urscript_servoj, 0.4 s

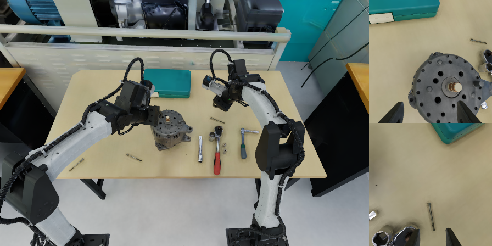R joints 6 120 109 -52 -15 -46, 503 -210 146, 40 31 -86, 79 -59 16, 28. L joints -32 101 88 -34 0 -16, 410 48 199, 57 -37 -74, -34 -92 19, 56. Camera -82 -37 844, 57 -4 -82, -4 -100 2
servoj([0.1101, 2.0943, 1.8996, -0.9057, -0.2629, -0.8036]) # right
rq_move(179) # right
servoj([-0.5630, 1.7711, 1.5288, -0.5934, 0.0044, -0.2854]) # left
rq_move(102) # left

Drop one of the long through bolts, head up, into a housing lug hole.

servoj([0.0788, 2.3806, 2.1939, -1.2048, -0.1459, -1.0196]) # right
rq_move(182) # right
rq_move(105) # left
